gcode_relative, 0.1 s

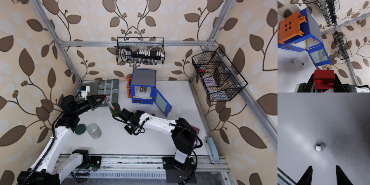R 197 6 90, 18 19 -97, 74 -67 0, 40. L 295 167 321, 62 -77 -11, -24 -32 92, 28. Camera -127 -61 895, 63 2 -78, 1 -100 -2

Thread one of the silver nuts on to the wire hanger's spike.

T1 G91 G1 X-0.8 Y1.7 Z-2.2
T2 G91 G1 X0.0 Y0.0 Z0.0 A0.0 B0.0 C0.0 S0.0
